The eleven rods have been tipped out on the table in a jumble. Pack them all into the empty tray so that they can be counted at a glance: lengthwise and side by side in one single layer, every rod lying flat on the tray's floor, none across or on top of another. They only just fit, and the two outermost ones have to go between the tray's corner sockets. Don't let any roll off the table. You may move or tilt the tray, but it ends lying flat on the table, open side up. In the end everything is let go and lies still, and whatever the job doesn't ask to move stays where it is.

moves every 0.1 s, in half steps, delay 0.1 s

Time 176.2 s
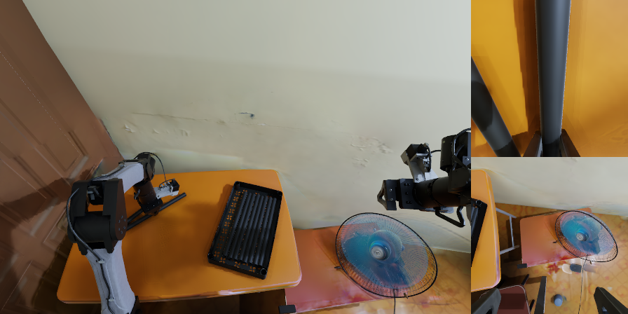C547 R603631338504587549600499494092 L425705371500600501563501422016

L500394500
L500406498
L501428490
L502450484
L501456488
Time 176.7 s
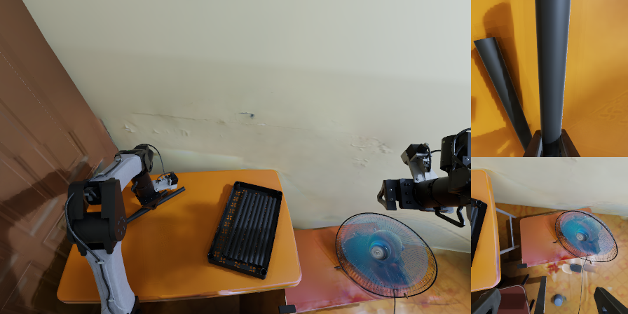C547 R603631338504587549600499494092 L425697372500600500563500422016

L500458496
L500460500
L500472504
L500488502
hold
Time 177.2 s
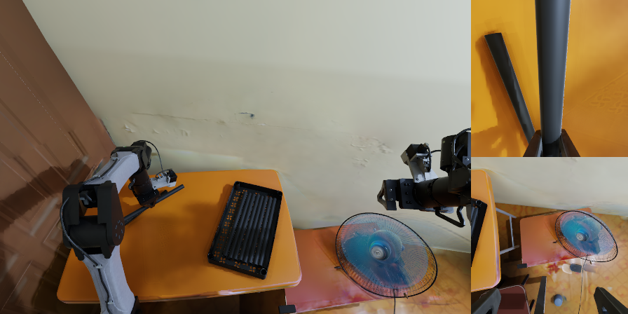C547 R603631338504587549600499494092 L425691371500600502563501422016

L500504500
L500506502
L500504502
L500504502
L500504502
L500504502
L500504502
L500504502
L500504502
L500504502
L500504502
L500504502
L500504502
L500504502
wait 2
L522492498496494498490
L545482497494490495490
L565476493491484493490
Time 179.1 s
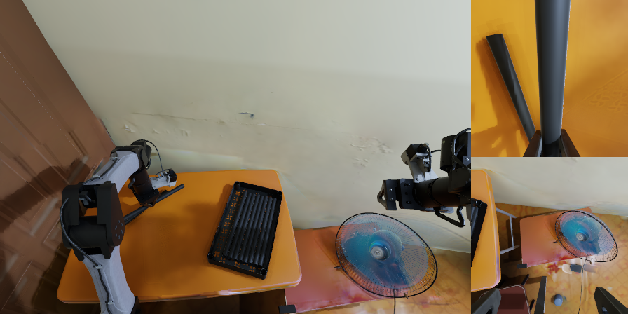C547 R603631338504587549600499494092 L426690371500600502562502422016

L577476480485478488490
L579482472479472486490
L578486468478468484490
L580490466478466484490
L584494467478466484490
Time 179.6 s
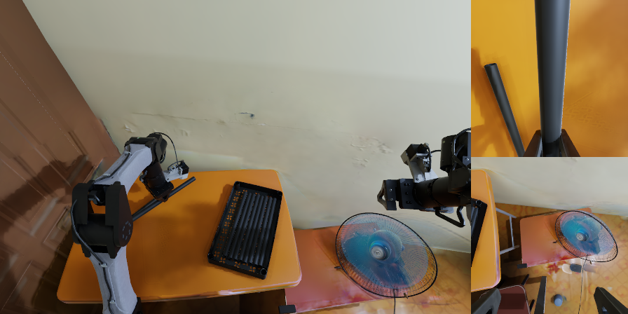C547 R603631338504587549600499494092 L439684372504600500569497427016

L584496467478466484490
L586498471478464482490
L586502471478464482490
L585502473480464482490
L585502473480466482490
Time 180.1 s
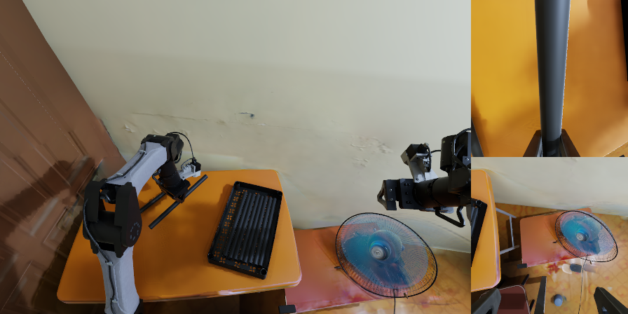C547 R603631338504587549600499494092 L454683370513599495578486440016

L587502475480466482490
L587502477482466480490
L587502477482466480490
L587502481484466480490
L588504485486466478490
